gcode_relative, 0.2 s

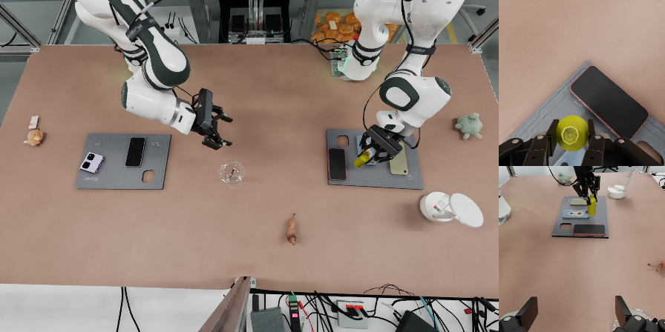R 481 -46 271, -3 76 -65, 100 3 0, 89. L 507 469 123, 27 -31 -91, -75 -66 0, 36. Camera 885 49 1048, -34 -3 -94, -3 100 -3

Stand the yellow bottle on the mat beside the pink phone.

T1 G91 G1 X0.0 Y0.0 Z0.0 A0.0 B0.0 C0.0 S89.3
T2 G91 G1 X0.0 Y-0.2 Z-4.6 A0.0 B0.0 C0.0 S0.0
